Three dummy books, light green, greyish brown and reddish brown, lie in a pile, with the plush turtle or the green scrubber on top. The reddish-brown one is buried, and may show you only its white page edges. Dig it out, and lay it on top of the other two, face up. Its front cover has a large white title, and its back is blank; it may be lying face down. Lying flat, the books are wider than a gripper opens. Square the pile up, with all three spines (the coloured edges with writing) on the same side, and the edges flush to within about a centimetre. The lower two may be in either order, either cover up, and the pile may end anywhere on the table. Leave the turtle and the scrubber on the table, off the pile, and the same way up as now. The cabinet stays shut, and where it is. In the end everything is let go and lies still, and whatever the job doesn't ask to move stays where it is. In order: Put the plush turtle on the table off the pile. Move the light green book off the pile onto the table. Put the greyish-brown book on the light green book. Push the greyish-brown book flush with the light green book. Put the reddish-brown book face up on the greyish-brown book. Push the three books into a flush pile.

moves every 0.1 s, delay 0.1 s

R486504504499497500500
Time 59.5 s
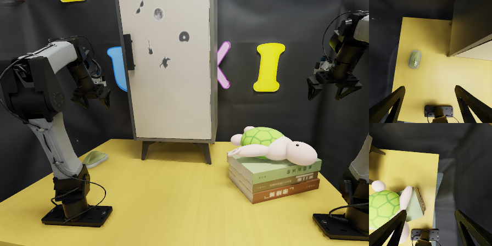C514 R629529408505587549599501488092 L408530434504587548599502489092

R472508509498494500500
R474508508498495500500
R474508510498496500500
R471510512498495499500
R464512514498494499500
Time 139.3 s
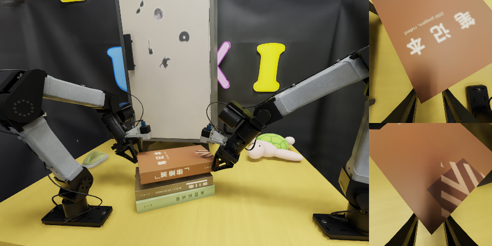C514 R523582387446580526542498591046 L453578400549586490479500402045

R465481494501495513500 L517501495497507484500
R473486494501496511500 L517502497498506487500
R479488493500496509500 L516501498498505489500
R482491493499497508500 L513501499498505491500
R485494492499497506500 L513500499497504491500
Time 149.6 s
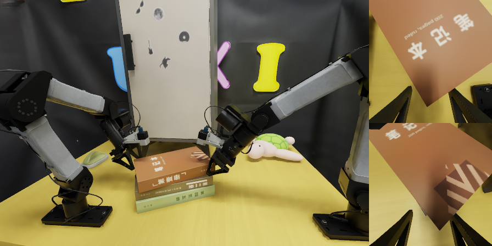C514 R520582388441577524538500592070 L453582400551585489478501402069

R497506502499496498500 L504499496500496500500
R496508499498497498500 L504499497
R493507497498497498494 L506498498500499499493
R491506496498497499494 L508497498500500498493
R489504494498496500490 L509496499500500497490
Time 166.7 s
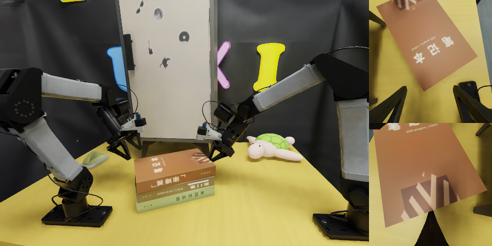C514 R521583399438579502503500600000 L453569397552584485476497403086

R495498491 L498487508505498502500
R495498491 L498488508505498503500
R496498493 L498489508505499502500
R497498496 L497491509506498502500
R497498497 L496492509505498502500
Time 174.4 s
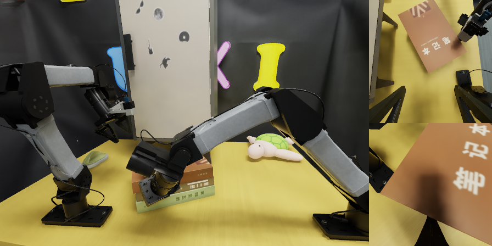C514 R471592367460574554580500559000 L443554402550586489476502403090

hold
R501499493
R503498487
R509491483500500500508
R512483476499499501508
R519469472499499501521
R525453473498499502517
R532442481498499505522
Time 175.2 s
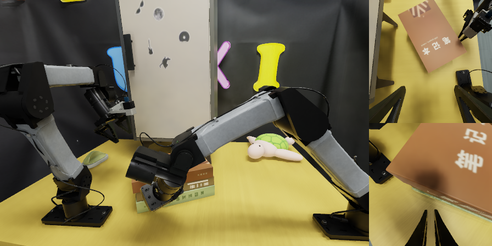C514 R477587359464576554580495560026 L443554402550586489476502403090

R538440487497498506515
R545453494497497504518
R545466497497496502512
R545477498496495500506
R544480498496494499513
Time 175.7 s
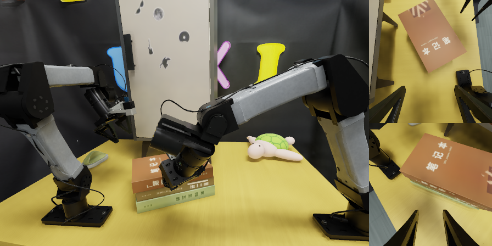C514 R492572358461575554579498561048 L443554402550586489476502403090

R544479498495493499512
R544479498495493499506
R545480501495493499511
R546483502495493499511
R547485503495492498505
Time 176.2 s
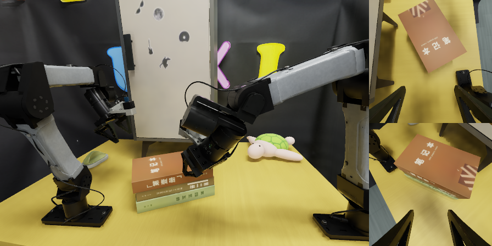C514 R510563360458576549575499566070 L443554402550586489476502403090

R547488503495492498509
R547491504495491498509
R546494504495491498505
R547496505495491497508
R544497503495491497508
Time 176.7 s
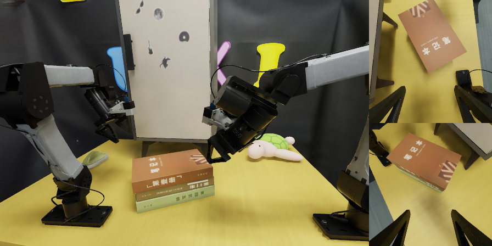C514 R525558364457578546572499569082 L443554402550586489476502403090

R539499501495491498500
R532501499496491498500
R527503498496491498506
R522504497496492498506
R519505496496493498500
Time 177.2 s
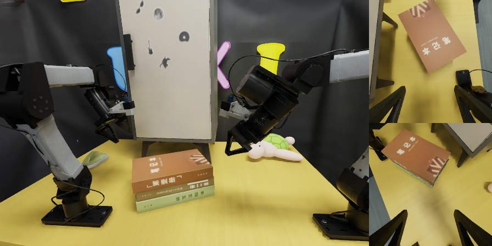C514 R537555367456579543568499573091 L443554402550586489476502403090

R517506494496494499500
R516506494496494499500
R515506494496495499500
R514506495496495499500
R514506495496495499500
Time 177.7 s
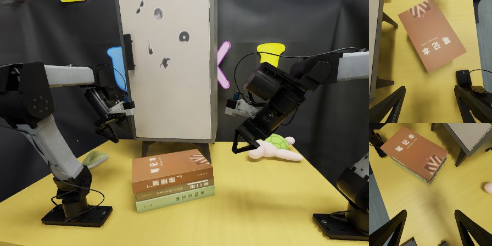C514 R541554368456580541566498575091 L443554402550586489476502403090

R513507494496496499500
R510507493496496500500
R507508493496496500500
R506508493496496500500
R506507493496497500500
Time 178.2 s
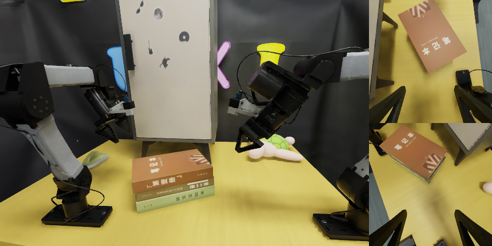C514 R543554368456580540565499576091 L443554402550586489476502403090

R506507493496497500500
R504505494497498500500
R502503496
R501502498
R501501499
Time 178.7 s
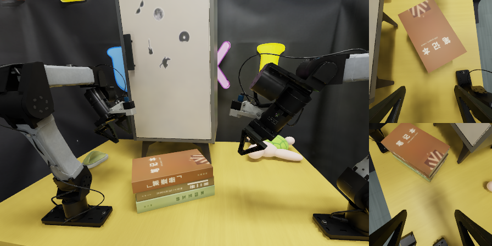C514 R544555366455582536564501577091 L443554402550586489476502403090

hold
hold
hold
hold
hold
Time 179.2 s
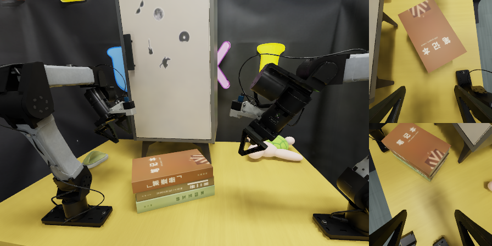C514 R544555366455582536563501577091 L443554402550586489476502403090

hold
hold
hold
hold
hold
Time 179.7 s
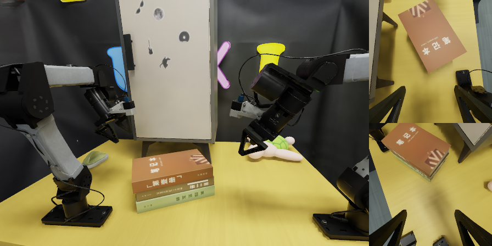C514 R544555366455582536563501577091 L443554402550586489476502403090

hold
hold
hold
hold
hold
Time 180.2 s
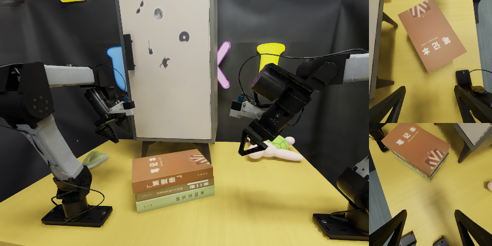C514 R544555366455582536563501577091 L443554402550586489476502403090

done
